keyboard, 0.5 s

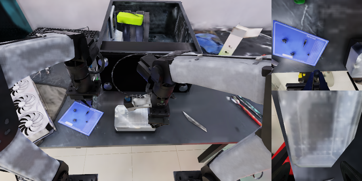R 72 493 287, -8 100 -1, -1 1 100, 87. L -166 463 317, 0 100 -7, 100 0 -1, 10. Camera 564, 1 77 63, 100 -1 0

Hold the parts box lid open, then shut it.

R> f8 L> x5
